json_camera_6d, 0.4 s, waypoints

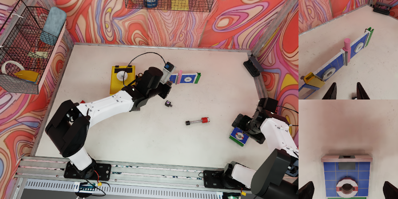R 449 145 837, 17 31 94, 78 54 -31, 91. L 88 -81 816, 59 -31 75, 73 59 -33, 29. Camera 853, 0 -48 -88
{"right": {"position": [0.449, 0.145, 0.837], "rotation": [0.606, -0.782, 0.147, 0.778, 0.544, -0.314], "gripper": 0.091}, "left": {"position": [0.088, -0.081, 0.816], "rotation": [0.340, -0.741, -0.580, 0.734, 0.594, -0.329], "gripper": 0.029}}

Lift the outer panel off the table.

{"right": {"position": [0.452, 0.154, 0.869], "rotation": [0.601, -0.787, 0.142, 0.785, 0.547, -0.293], "gripper": 0.091}, "left": {"position": [0.088, -0.081, 0.816], "rotation": [0.341, -0.740, -0.581, 0.733, 0.595, -0.328], "gripper": 0.028}}
